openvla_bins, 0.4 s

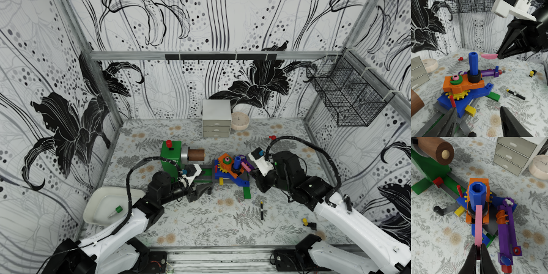R 184 138 765, -47 -3 88, 77 -49 40, 7. L 0 157 747, 87 -25 43, 47 67 -57, 50. Camera 884, 0 -64 -77

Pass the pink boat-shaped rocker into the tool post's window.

124 133 142 126 126 126 0 128 128 128 128 128 128 133
